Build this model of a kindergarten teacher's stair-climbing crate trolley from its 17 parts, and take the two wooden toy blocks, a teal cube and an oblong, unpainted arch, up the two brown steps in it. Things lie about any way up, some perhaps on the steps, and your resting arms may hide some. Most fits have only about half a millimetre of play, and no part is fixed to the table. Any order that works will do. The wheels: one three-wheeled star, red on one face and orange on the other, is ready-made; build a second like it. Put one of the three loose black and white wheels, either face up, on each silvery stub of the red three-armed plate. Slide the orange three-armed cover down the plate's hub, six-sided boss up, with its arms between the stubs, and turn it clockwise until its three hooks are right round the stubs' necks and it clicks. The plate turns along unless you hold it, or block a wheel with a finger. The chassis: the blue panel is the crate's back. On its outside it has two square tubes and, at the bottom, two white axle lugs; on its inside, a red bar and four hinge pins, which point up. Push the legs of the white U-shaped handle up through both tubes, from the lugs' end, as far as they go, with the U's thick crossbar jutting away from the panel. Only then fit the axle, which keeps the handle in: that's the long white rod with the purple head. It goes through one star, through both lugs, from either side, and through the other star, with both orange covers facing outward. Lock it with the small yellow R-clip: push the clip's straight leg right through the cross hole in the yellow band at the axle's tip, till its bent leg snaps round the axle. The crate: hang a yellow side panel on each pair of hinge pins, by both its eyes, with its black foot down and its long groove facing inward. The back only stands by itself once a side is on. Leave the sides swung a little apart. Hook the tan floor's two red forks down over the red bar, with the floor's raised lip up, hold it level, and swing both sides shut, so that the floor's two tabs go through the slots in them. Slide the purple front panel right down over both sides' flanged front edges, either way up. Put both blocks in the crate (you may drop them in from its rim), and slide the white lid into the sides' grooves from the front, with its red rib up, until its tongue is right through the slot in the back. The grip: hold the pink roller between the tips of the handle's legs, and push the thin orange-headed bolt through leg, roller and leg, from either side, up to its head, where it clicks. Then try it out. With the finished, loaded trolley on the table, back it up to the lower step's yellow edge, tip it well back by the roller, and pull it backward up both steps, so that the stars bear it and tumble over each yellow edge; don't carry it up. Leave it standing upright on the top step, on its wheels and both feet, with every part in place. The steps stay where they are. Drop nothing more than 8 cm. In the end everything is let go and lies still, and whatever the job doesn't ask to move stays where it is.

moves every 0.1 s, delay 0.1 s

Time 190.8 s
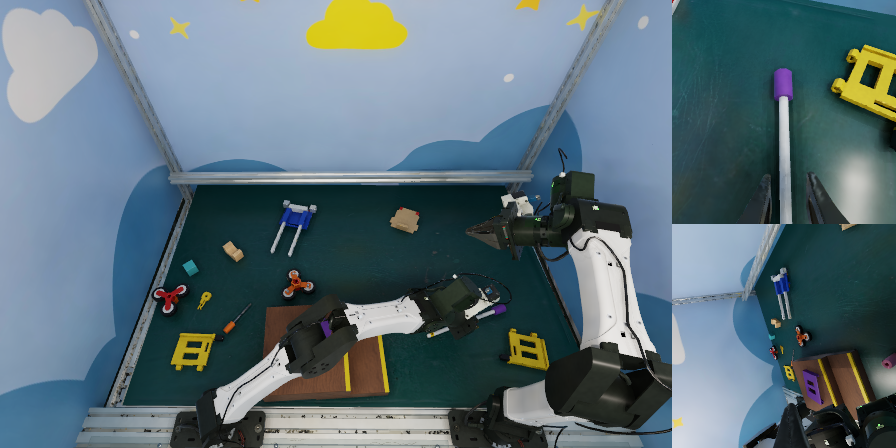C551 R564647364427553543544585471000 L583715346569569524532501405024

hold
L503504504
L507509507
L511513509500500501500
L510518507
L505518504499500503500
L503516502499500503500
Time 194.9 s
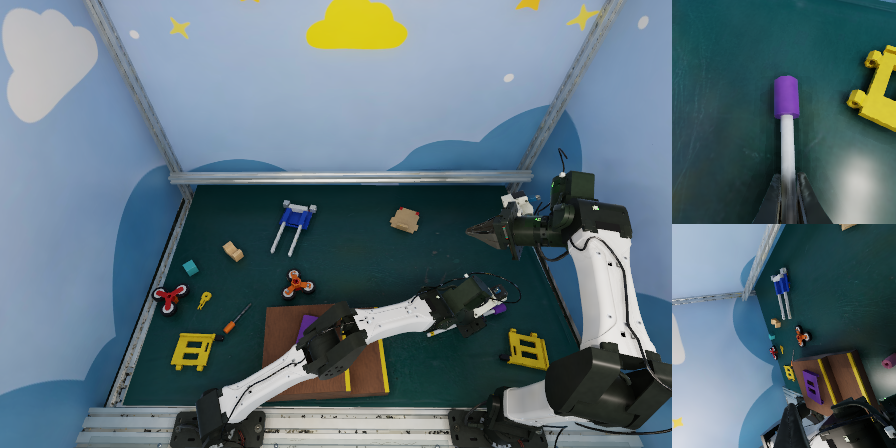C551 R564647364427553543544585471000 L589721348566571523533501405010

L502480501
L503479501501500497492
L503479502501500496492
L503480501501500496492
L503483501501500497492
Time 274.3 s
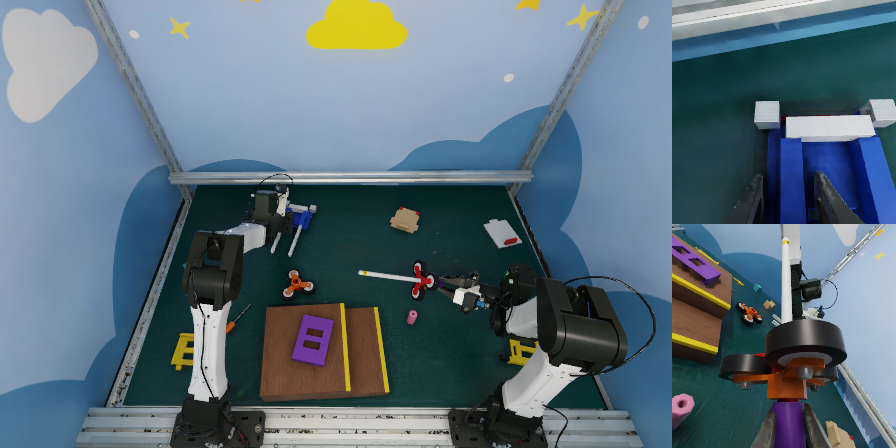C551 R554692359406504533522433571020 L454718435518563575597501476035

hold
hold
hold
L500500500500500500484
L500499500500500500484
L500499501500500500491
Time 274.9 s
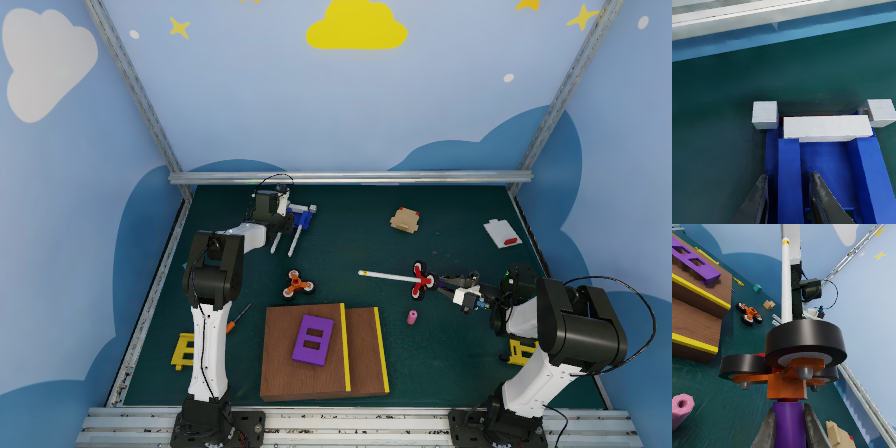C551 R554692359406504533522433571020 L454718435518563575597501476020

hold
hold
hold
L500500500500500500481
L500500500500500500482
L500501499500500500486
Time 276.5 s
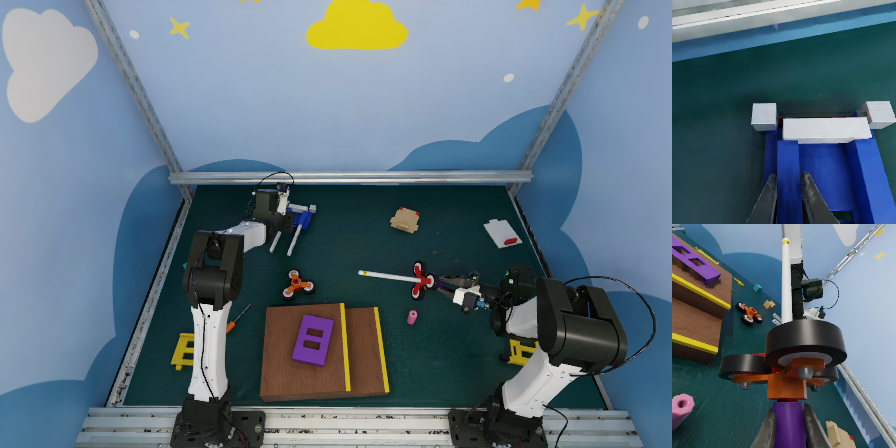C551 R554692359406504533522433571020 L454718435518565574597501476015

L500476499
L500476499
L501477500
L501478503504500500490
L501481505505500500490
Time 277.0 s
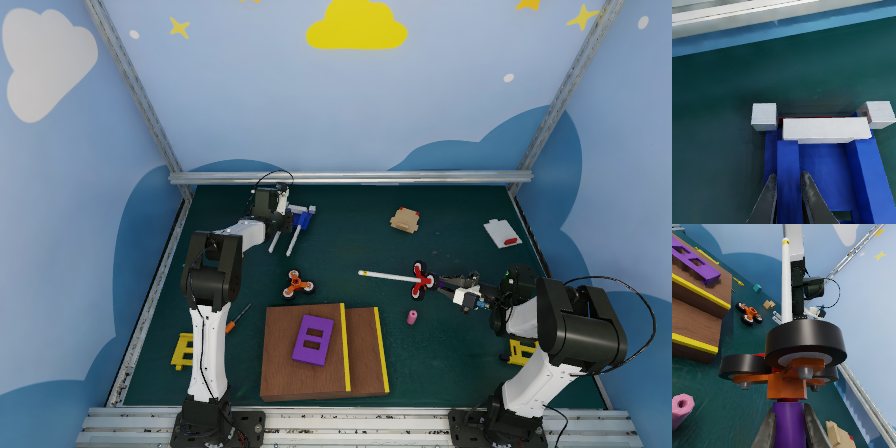C551 R554692359406504533522433571020 L454715434517566573597501476015

L501487505504501500490
L501493505503501500490
L501496504
L501497504
L501497503
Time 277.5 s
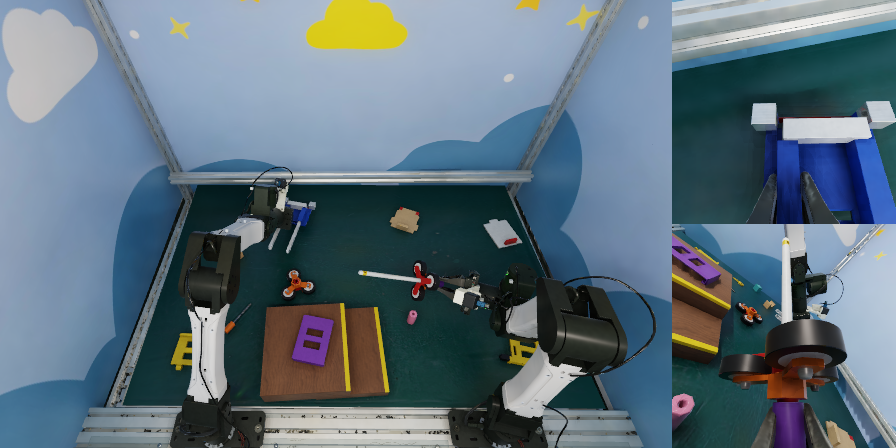C551 R554692359406504533522433571020 L454713434517565574597501476015

L501498503
L501499502
L501499502
hold
hold
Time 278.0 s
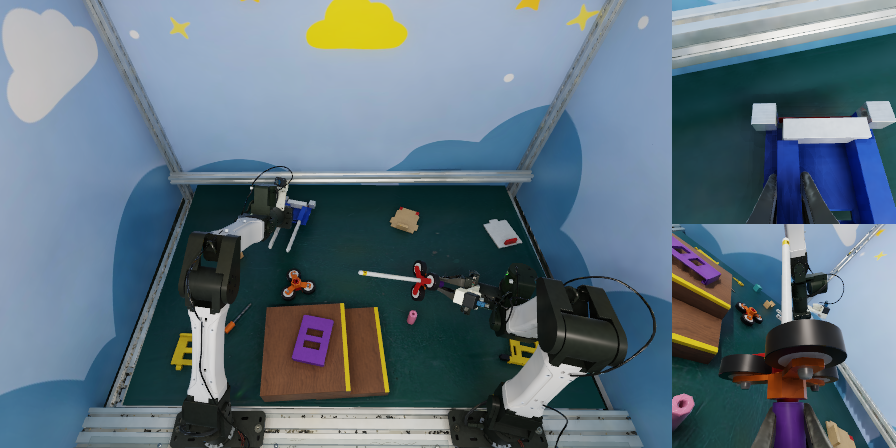C551 R554692359406504533522433571020 L454712435517564575597501476015

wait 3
L500502500
L500502500
L500502500
L500502500
L500503499
L500503499
L499503499
R507504513500504498490 L500503499
R515507526500507497490 L500503499
R516507528501507497490 L499503499
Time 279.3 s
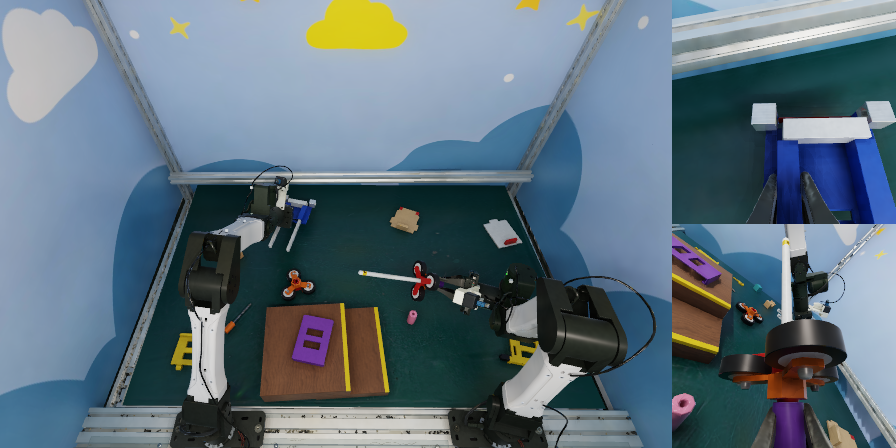C551 R554693359406504533522433571020 L455711435518563575597501476015

R520509534502509495490 L500503499
R524511536502510494490 L500503499
R526511540502511492490 L499503499
R530514541501511491490 L505495497
R531516538500511490490 L511488496500499500490
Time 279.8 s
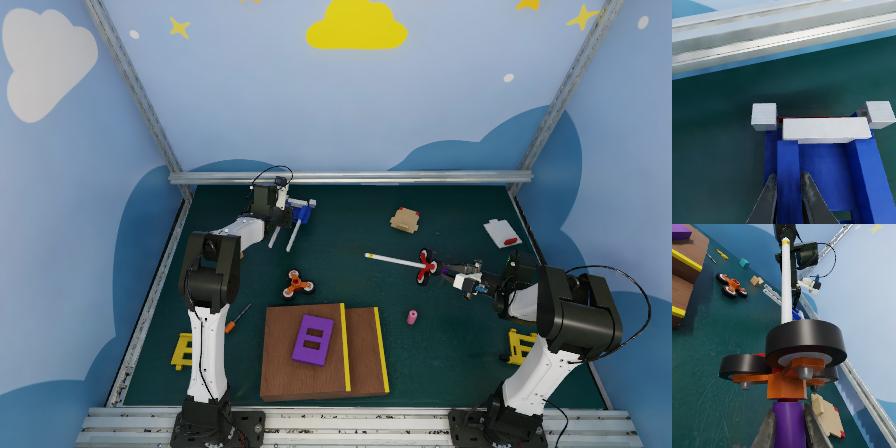C551 R561697372410510542525432569020 L455711435518563575597501476015

R532518537499511489490 L516480494501499501490
R525515527499508491490 L514479494
R527516524499507490490 L519479489502498501490
R530517524499506489490 L522479485503496501490
R536518529498507487490 L528482481503495500490
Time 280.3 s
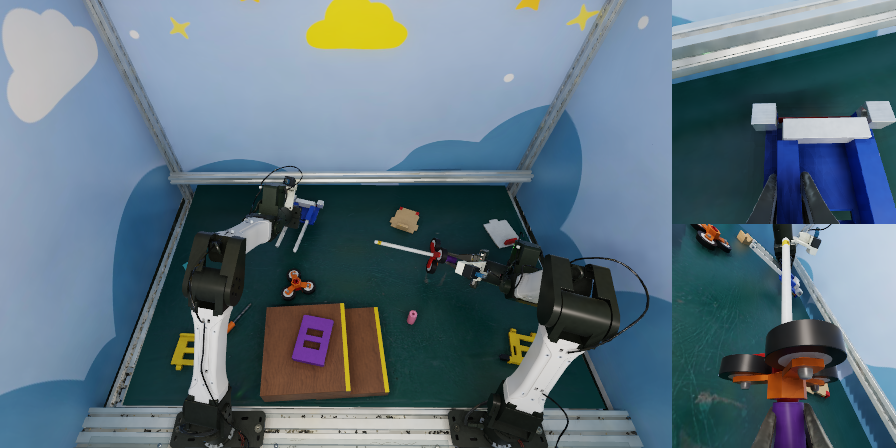C551 R572704385417522552524430567020 L463709433519563576596503473015

R529514522499506489490 L523487483503495500490
R525513515498504490490 L523491483504495500490
R524513510497502490490 L521493481505494499490
R528513514498502490490 L524494477506493499490
R524509511499502491490 L518490483507493499490
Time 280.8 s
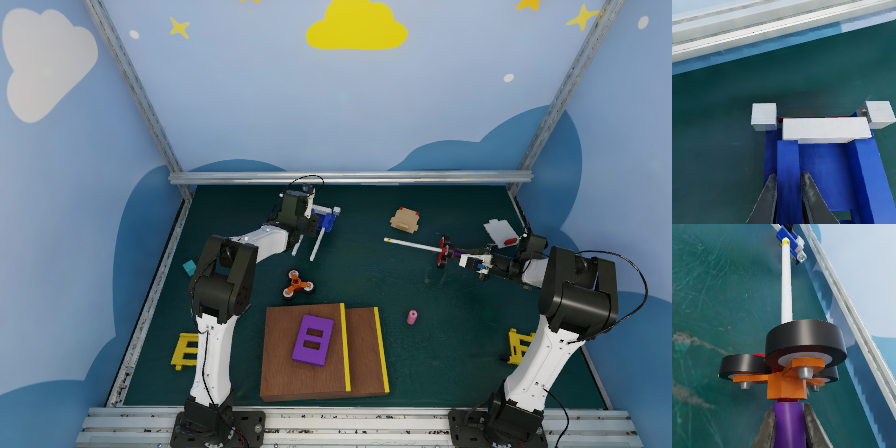C551 R580709392424533555519430569020 L475710425519562576596505472015

R515505504499501495490 L521487482508494498490
R507501500 L520487481509493497490
R505497501 L520489476509492497490
R505495503 L516488482508493497490
R505494504 L517488480508493497490
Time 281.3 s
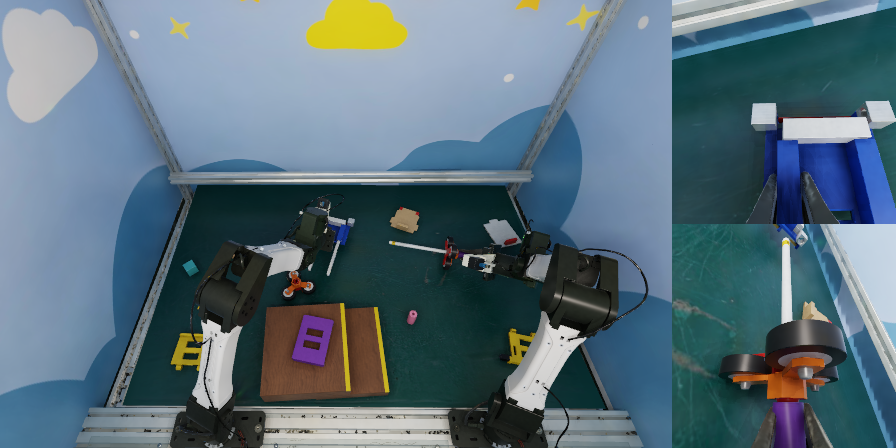C551 R584713393426540555516431571020 L487712415518559579596506473015

R505494504 L516487479509492496490
R505494503 L518489474509492496490
R503496502 L513489480508492496490
R501498500 L515488480508493496490
R499498500 L513487481508492496490
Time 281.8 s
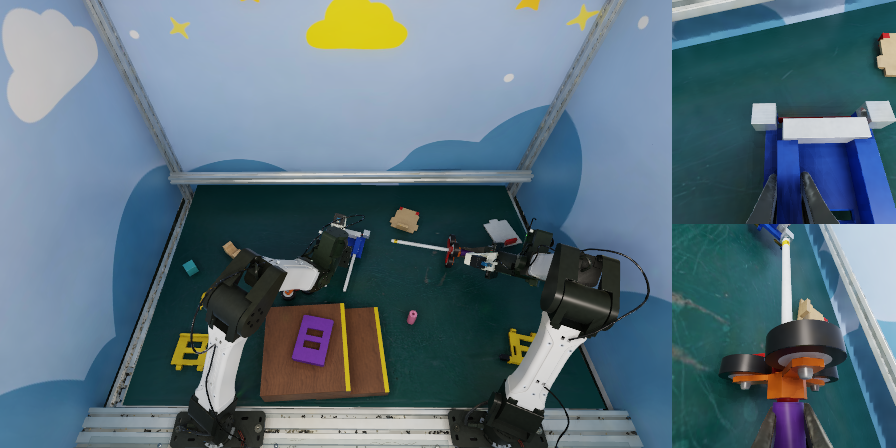C551 R586712394427540556515430569020 L499714404520554582596506473015

R498499499 L512488480508492496490
R498498500 L510489481507492496490
R498498500 L505488487506493496490
R499498500 L502488492505492497490
R499498500 L499489495504492497490
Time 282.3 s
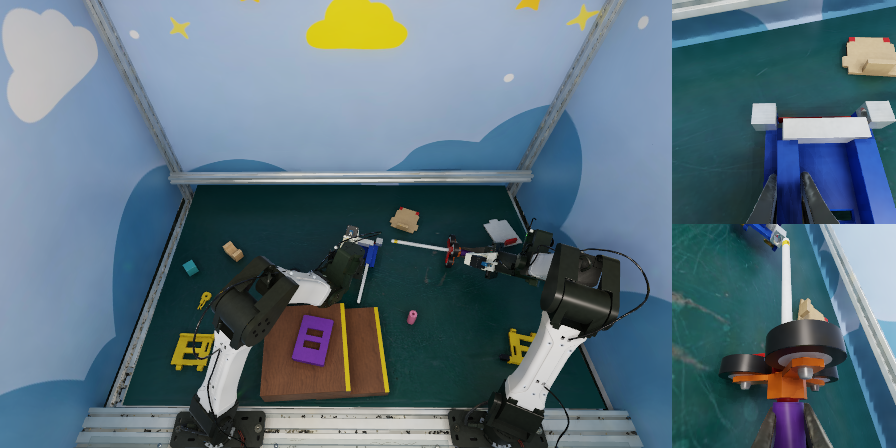C551 R586712394427540556515430570020 L507714397520549585597505475015

R499498500 L499490496504493498490
L501491496503494498490
L502492496503494498490
L501492497503494498490
L501493498503494499490
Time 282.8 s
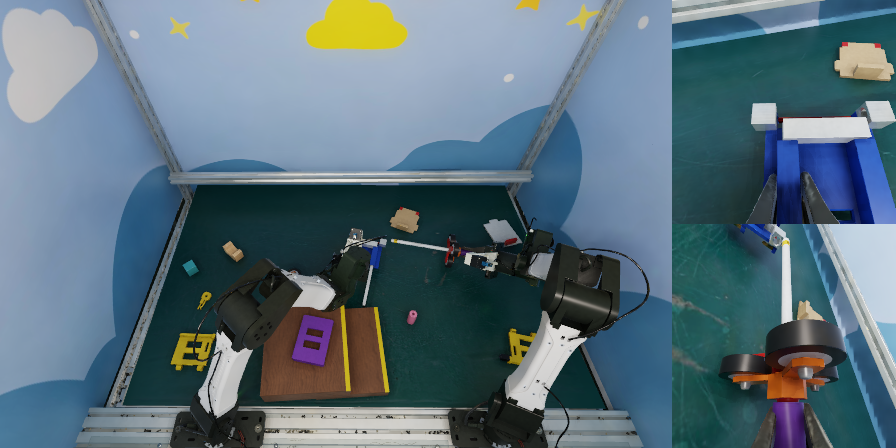C551 R585711394426539556515430569020 L510713394519548586597504477015

L501493499503494499490
L499494500502494499490
L497495501502495499490
L495497502501495499490
L494498502501495500490
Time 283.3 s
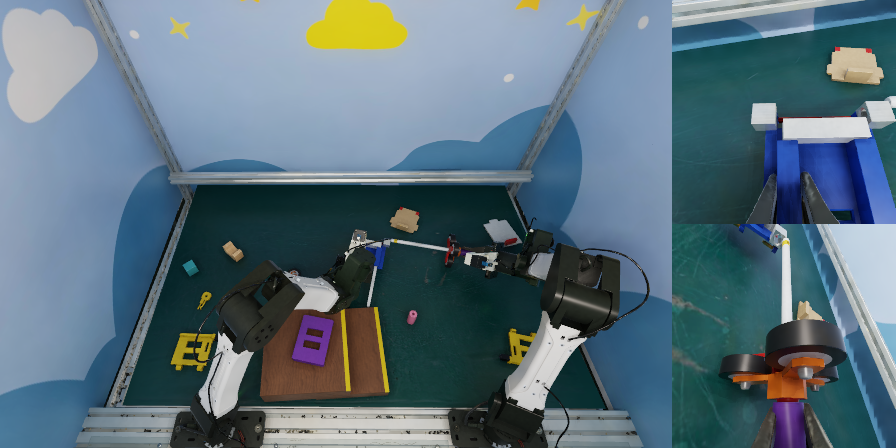C551 R585711394426539556515430569020 L512712394519546587597503477015

L494498502501495500490
L494498502501495500490
L495498502501496500490
L496499501501497500490
L497500500
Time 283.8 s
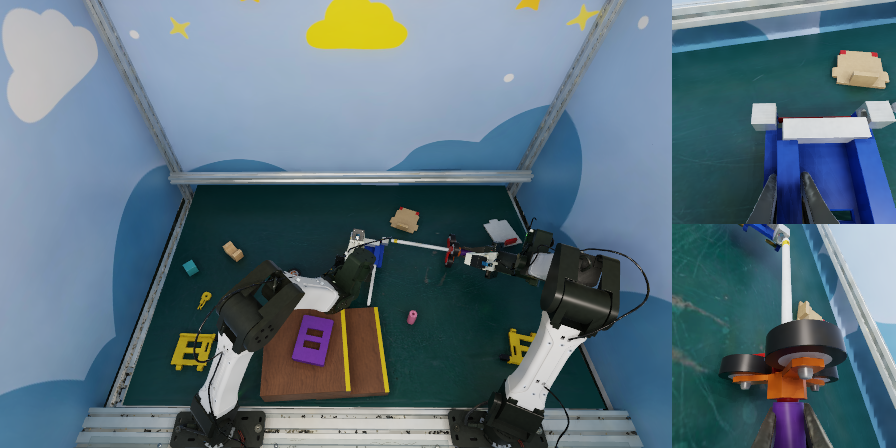C551 R585711394426539556515430569020 L511711394516545588598503480015

hold
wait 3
L501499501
L502498503
L505498502
L508498501500502500490
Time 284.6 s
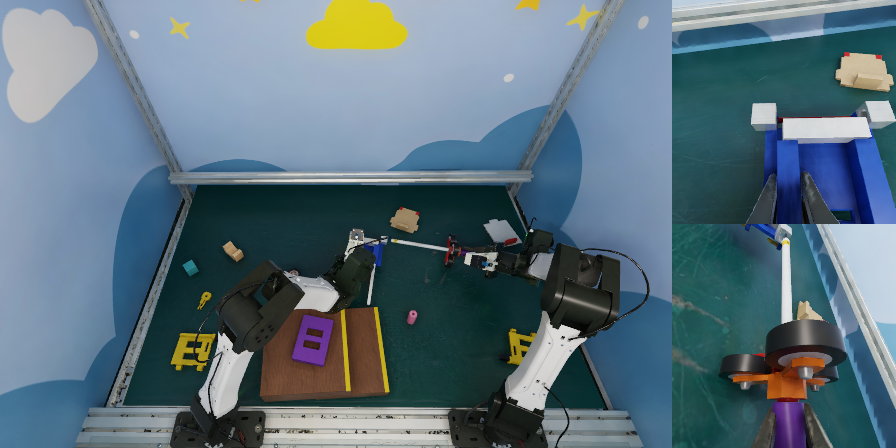C551 R585711394426539556515430569020 L510710395515544588598503482015

L507501500
L504504498
L502505499
L501505500
L501505500
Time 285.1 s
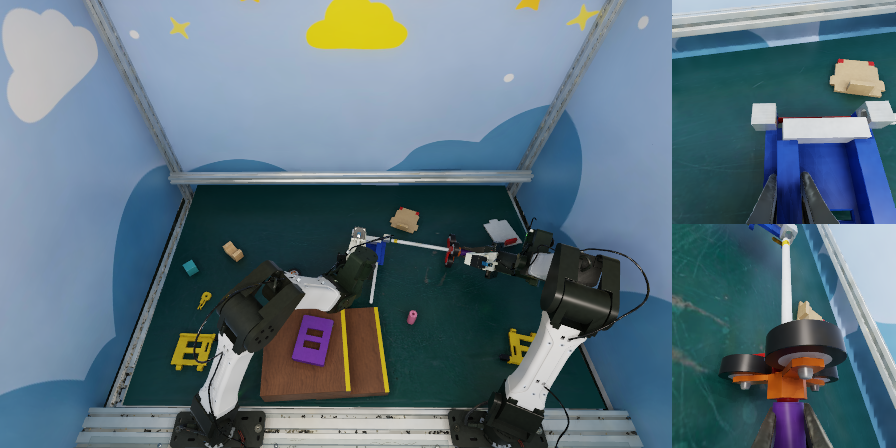C551 R585711394426539556515430569020 L512709395516543589598502481015

L501505500
L501505500
L501506499
L500507499
L500507499
L500506499
L500504499
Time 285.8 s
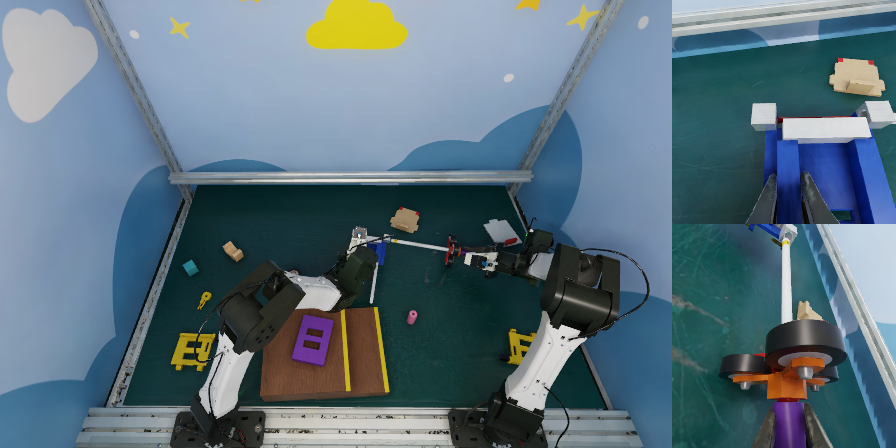C551 R585711394426539556515430569020 L512710395516544588598502481015

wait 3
L501500500
hold
L503500499
L504499499
L505499499
L506499499
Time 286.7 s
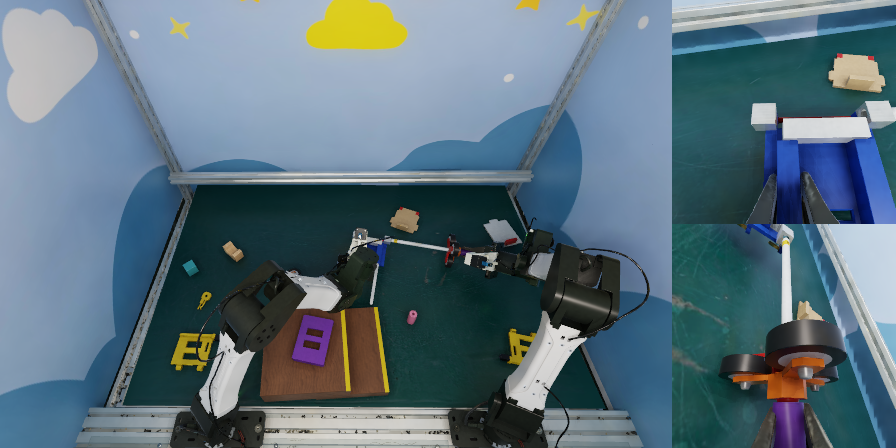C551 R585711394426539556515430569020 L513710394517545588598503480015

L505500499
L504501499
L504501498
L503501498
L503501498
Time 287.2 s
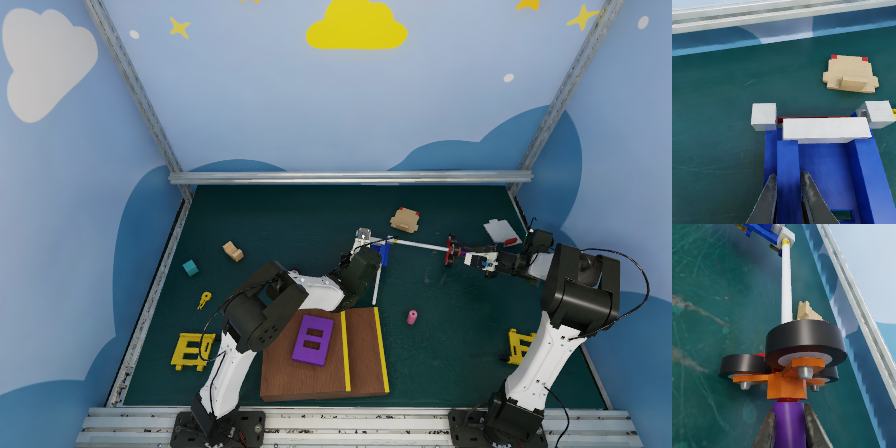C551 R585711394426539556515430569020 L515710394518545588598503479015

L503501498
L502501498
L500501498
L499501498
L499501498
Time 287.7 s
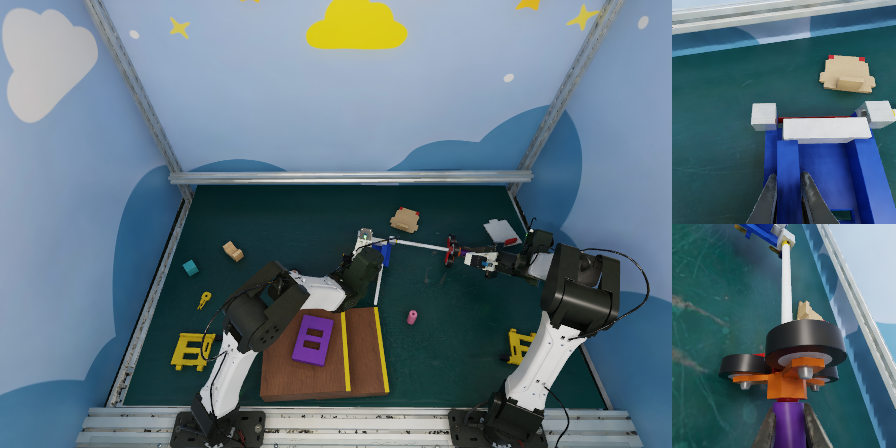C551 R585711394426539556515430569020 L516710394518544588598503479015

L499501498
hold
hold
hold
hold
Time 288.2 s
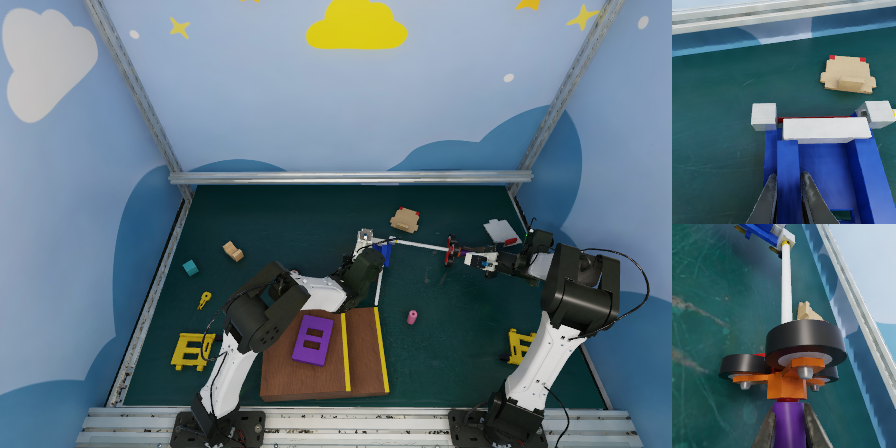C551 R585711394426538555516430569020 L516710394517544588598503480015

L503501499
L508501498
L513501498
L515502497
L516502497
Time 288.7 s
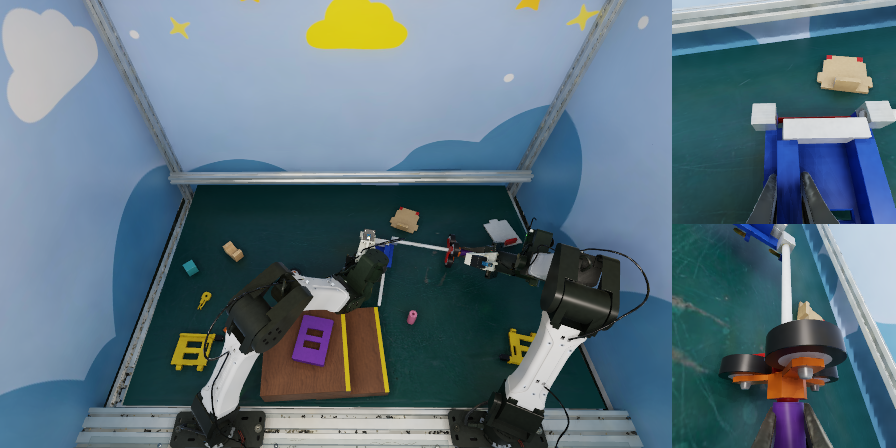C551 R585711394426538555515430569020 L518710393516544588598503480015

L516502497
L517502496
L517501496
L517501496
L518501496
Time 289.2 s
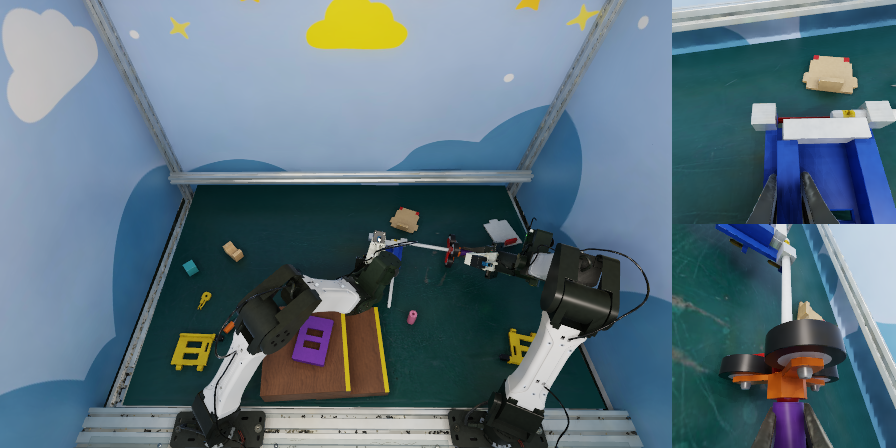C551 R585711394426539555515430569020 L525710392516544588598503480015

L518502496
L517502496
L517501496
L517501496
L515501497
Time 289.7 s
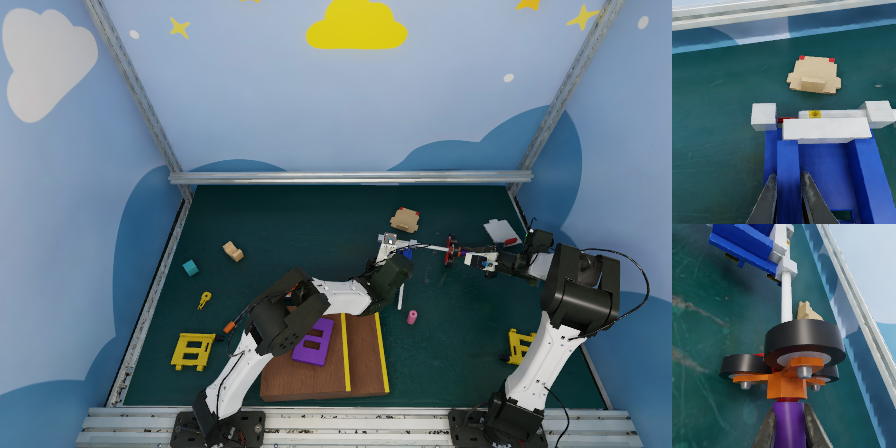C551 R585711394426538555516430569020 L532711391516544588598503480015

L512501497
L510501497
L509501497
L509501497
L509501497
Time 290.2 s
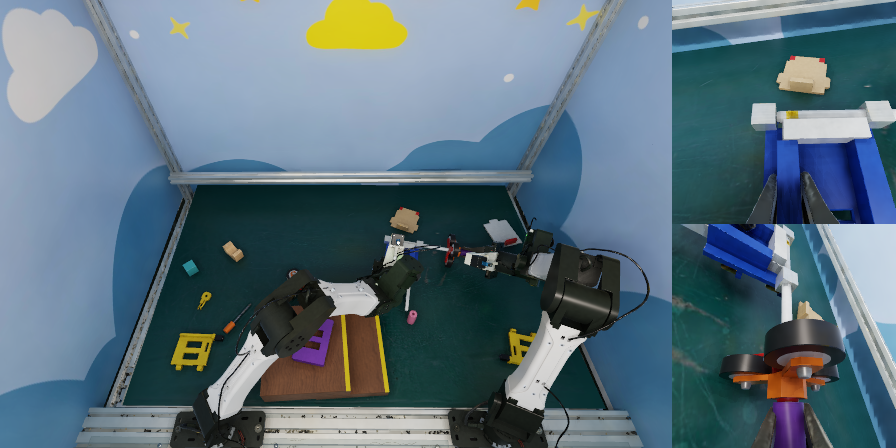C551 R585711394426538555516430569020 L536711390516544588598503481015

L509501498
L510501497
L509501497
L510501497
L508501497
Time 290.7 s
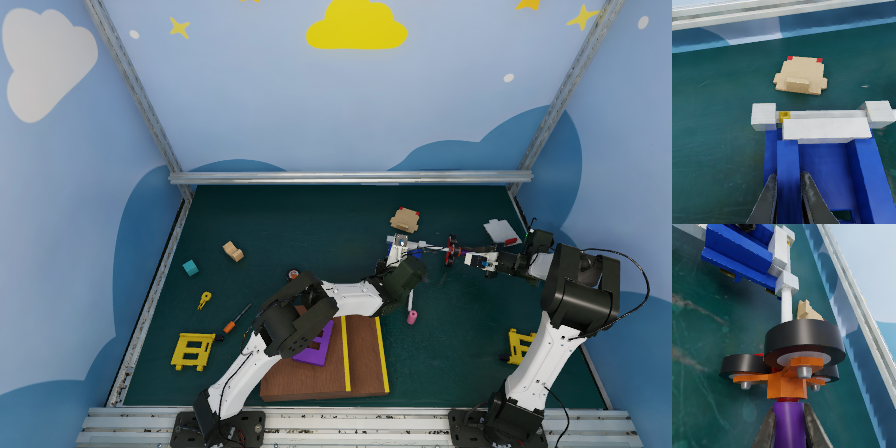C551 R586711394427539556515430569020 L538711390515544589598504481015

L507501497
L505501497
L505501497
L505501498
L505501498
L504501498
L504500498
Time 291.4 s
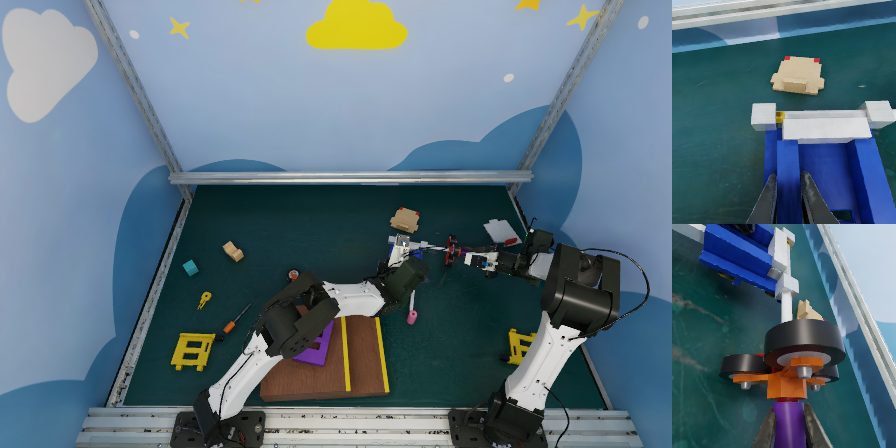C551 R586711394427539556515430569020 L539711390515544588598504481015

L503500498
L503501498
L503500498
L503500498
L503500498
L503500498
L503500498
L502500498
L502500499
L502500499
L502500499
L502500499
L502500499
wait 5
L504501499
L507501498
L511501497
L513501497
L515500497
L516500496
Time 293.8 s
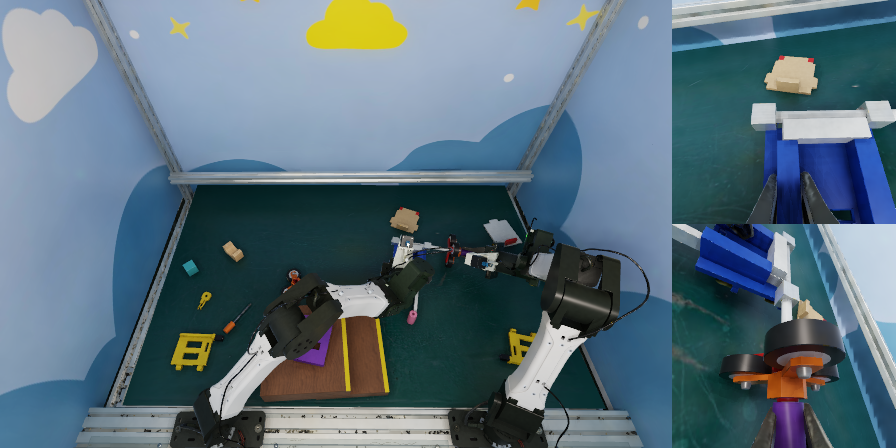C551 R586711394427539556515429569020 L542711389515544588598504481015

L516500496
L515500496
L511500496499501499490
L510500496
L510500496
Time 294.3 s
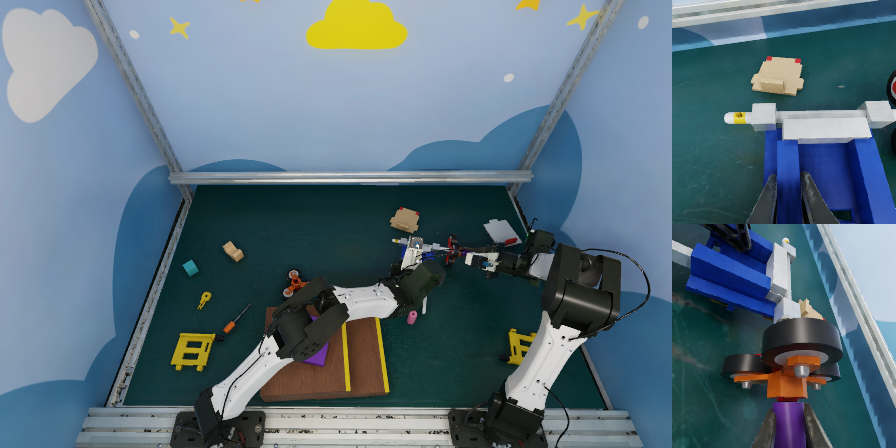C551 R586711394427539556516430569020 L547711388515544588598504481015

L512500496
L510500496
L510500496
L510500496
L511500496
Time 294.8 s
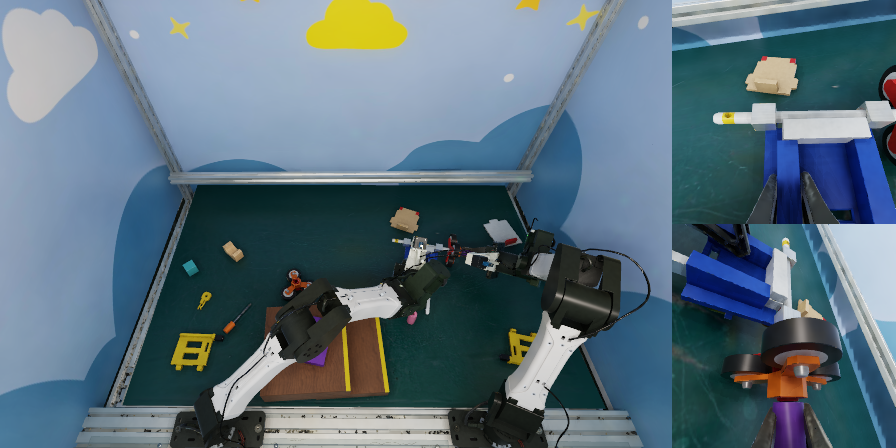C551 R586711394427539556516430569020 L550711388516545588598504481015

L509500496
L506500496
L504500497
L504500497
L504500497
L504500497
L504500497
L504500497
L504500497
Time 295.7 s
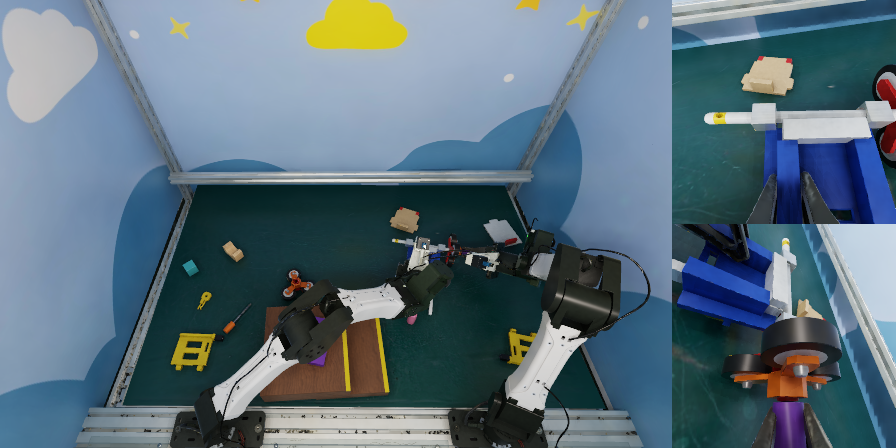C551 R586711394427539556516430569020 L551711388515545588598504481015

L503500498
L503500498
L503499498
L503500498
L503499498
L503500498
L503499498
L503500499
L503500498
L502500499
L502499499
L501502500503500499490
L499504501506500499490
L499504501506500499490
L498503501505500499490
L498503501503500500490
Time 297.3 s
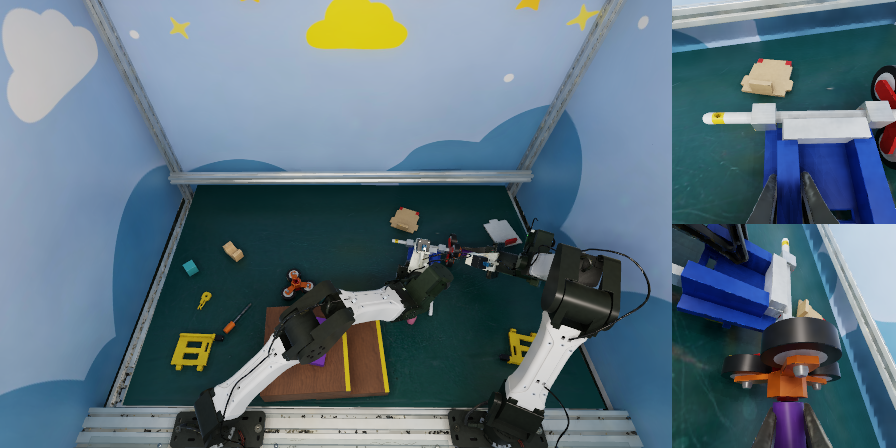C551 R586711394427539556516429569020 L551712387516542590598504481015

L498502501
L498502500
L498502501
L498502500
L498502501
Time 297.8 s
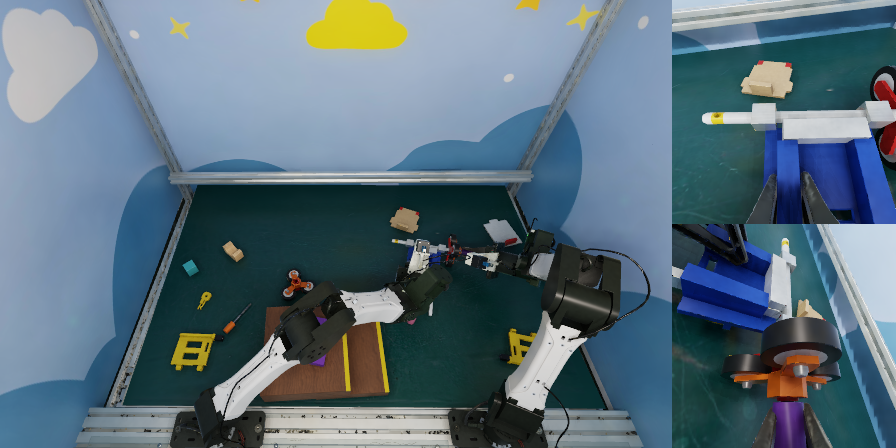C551 R586711394427539556516429569020 L551712388516540590598504481015

L498501501
L498501500
hold
hold
hold
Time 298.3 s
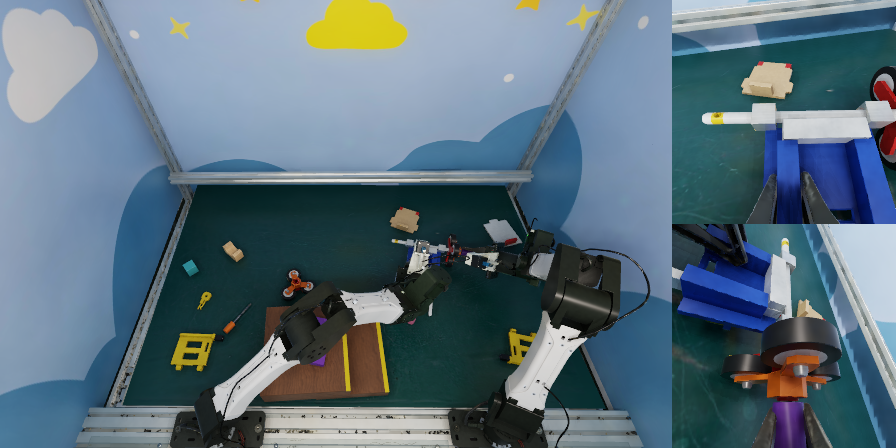C551 R586711394427539556516430569020 L551712388516539591598504481015

hold
L499501500500499500514
L499501500500499501509
L498501501500499501507
L486502509500496504500
L486503511500496504500
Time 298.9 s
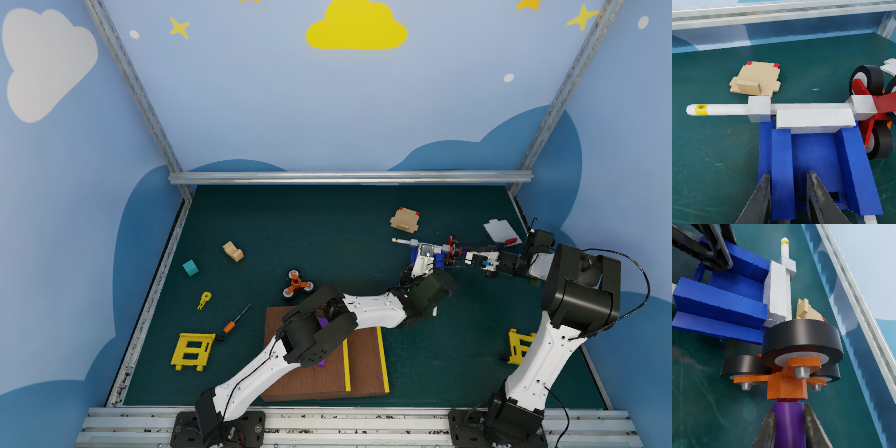C551 R586711394427539556517430570020 L555712385520539590598500478024

L487503510500497504500
L487503510500497504500
L487502506500497504500
L489501501500497504500
L489499496500498503500
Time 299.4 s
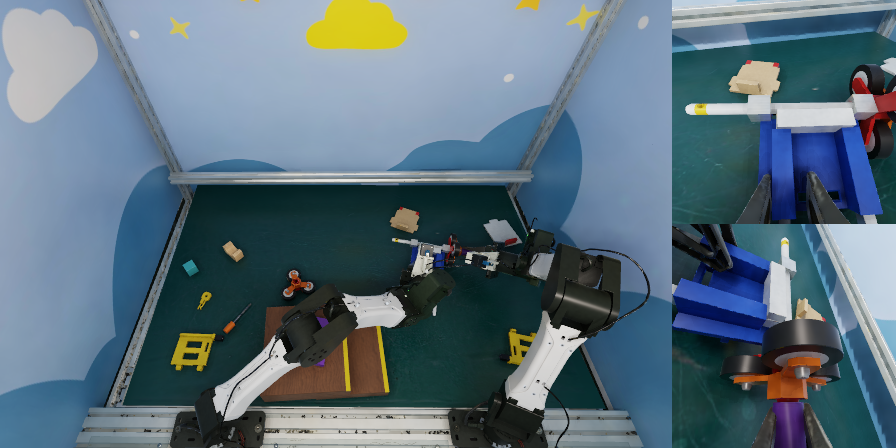C551 R586711394427539556517430570020 L555712385521539590597500478024

L488496493500497503500
L488492496501497502500
L490487495501497502500
L490485494502497501500
L490484493502496501500
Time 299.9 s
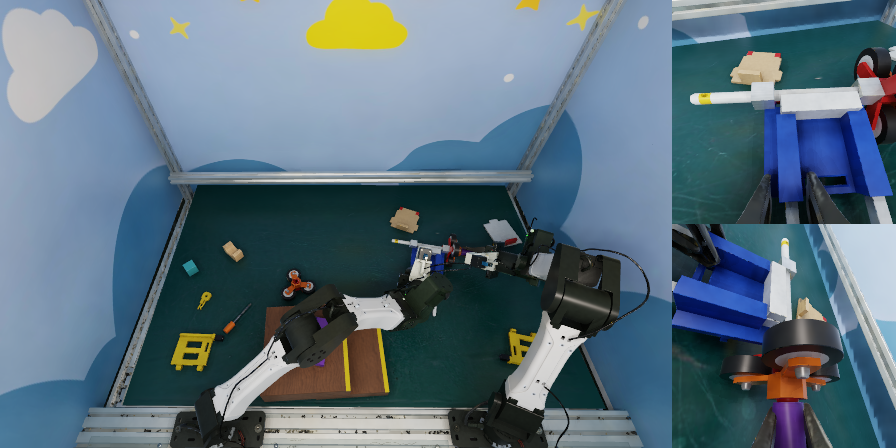C551 R586712394427539556515429569020 L553715382520541589597503477024

R499499498 L491482493502496500500
L491480495503496500500
L490479498503495500500
L490477501503495499500
L491477503503495499500
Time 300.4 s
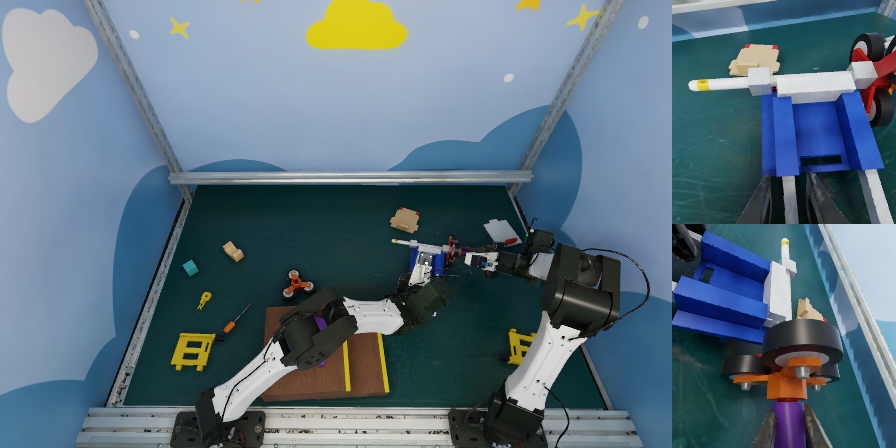C551 R586712394427539556515429569020 L553716379521543588597503476024

L491477503504495499500
L491478503504495500500
L491479503503495500500
L493481503503495499500
L495486502502497499500
